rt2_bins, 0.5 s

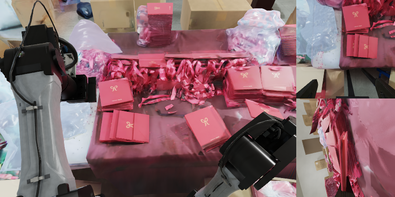R 296 -483 115, 80 -44 -40, -33 24 -91, 1. L 274 187 321, 47 0 -88, 3 -100 1, 92. Camera -114 1 749, 65 -3 -76, -5 -100 0

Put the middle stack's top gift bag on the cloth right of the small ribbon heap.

0 129 115 111 131 135 111 255 128 128 128 128 128 128 0
